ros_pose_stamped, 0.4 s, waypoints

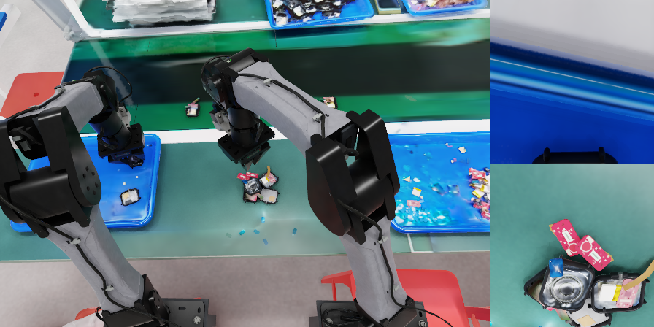R 315 26 92, -13 -3 -99, 64 -77 -6, 22. L 368 323 22, 0 0 -100, 28 -96 1, 37. Camera -3 0 702, 46 5 -89, 2 -100 -5
right_pose: {position: {x: 0.3148, y: 0.0260, z: 0.0923}, orientation: {x: -0.938, y: -0.339, z: 0.067, w: 0.010}}
right_gripper: {position: 0.0218}
left_pose: {position: {x: 0.3680, y: 0.3234, z: 0.0223}, orientation: {x: 0.990, y: 0.140, z: 0.001, w: 0.003}}
left_gripper: {position: 0.0373}

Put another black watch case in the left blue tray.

right_pose: {position: {x: 0.3142, y: 0.0340, z: 0.0740}, orientation: {x: -0.939, y: -0.335, z: 0.075, w: 0.010}}
right_gripper: {position: 0.0206}
left_pose: {position: {x: 0.3687, y: 0.3237, z: 0.0253}, orientation: {x: 0.990, y: 0.143, z: 0.001, w: 0.003}}
left_gripper: {position: 0.0508}
